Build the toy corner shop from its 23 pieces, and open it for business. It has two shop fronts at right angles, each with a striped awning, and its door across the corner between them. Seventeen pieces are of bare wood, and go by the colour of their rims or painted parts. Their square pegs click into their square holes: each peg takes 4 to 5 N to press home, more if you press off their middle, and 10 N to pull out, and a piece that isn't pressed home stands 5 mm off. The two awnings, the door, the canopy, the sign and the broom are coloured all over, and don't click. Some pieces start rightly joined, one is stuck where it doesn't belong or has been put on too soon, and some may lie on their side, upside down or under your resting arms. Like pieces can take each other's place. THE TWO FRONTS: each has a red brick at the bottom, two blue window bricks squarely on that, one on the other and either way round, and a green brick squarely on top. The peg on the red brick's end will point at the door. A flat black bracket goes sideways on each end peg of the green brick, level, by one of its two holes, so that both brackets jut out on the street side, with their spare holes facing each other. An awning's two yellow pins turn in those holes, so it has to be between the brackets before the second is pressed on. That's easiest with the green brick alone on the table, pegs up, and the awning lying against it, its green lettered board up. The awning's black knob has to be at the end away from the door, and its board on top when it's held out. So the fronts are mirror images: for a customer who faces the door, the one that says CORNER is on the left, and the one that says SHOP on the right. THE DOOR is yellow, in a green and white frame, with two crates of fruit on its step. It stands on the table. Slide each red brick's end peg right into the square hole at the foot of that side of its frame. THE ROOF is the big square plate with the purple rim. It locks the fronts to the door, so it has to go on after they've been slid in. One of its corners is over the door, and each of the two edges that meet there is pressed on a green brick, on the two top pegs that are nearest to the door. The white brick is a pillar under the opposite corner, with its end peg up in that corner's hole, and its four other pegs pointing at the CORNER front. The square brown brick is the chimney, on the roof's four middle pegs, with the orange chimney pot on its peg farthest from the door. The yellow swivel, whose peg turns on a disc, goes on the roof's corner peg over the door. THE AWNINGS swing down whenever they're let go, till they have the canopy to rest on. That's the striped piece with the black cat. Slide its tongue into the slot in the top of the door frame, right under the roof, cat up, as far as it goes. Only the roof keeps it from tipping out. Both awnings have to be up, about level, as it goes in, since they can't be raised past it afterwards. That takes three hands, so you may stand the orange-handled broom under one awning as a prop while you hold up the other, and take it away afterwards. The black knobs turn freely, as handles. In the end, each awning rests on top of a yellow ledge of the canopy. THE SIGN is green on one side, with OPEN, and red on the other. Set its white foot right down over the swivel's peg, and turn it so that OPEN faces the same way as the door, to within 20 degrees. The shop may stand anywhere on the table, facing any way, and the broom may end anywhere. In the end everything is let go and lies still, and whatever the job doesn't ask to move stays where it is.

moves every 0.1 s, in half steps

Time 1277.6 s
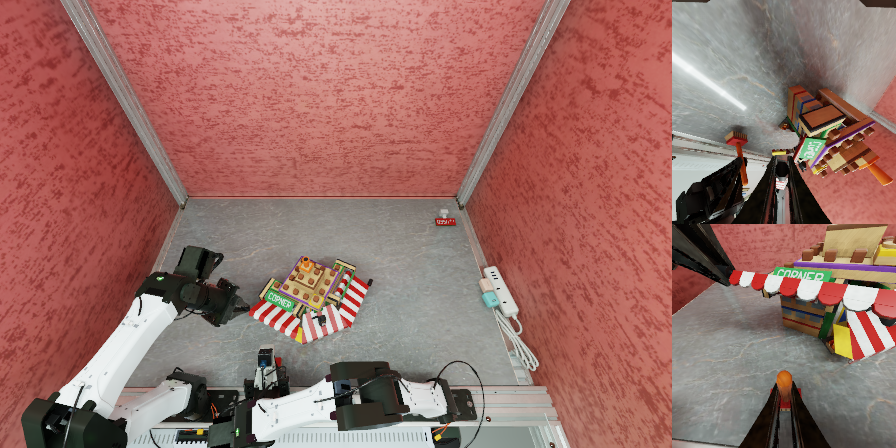C550 R462705307492540591600505507010 L445688332547586520540459582011

R504520498501500490491
R503514497501500493491
R503514497501500493491
R503512497501500493491
R503514497501500493491
R503514497501500493491
R503514497501500493491
R503514497501500493491
R503514497501500493491
R503512497501500493491
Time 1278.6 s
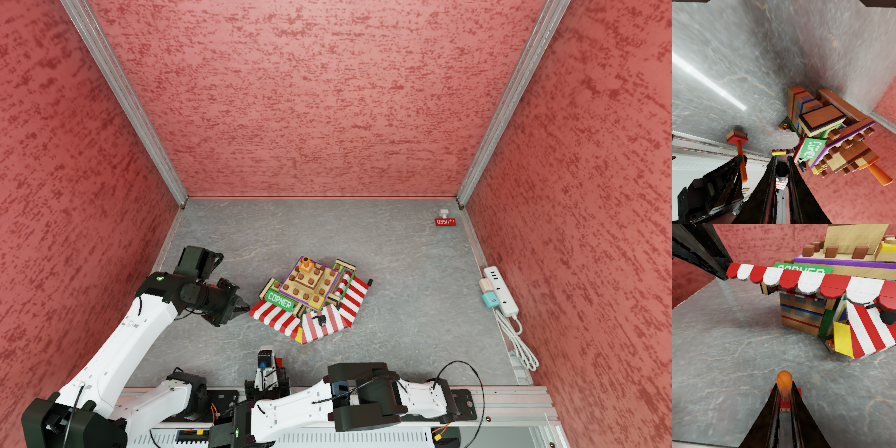C550 R462706307492540591600503507010 L445688332547586520540459582011

R501508498
hold
hold
hold
R498500499500500500519
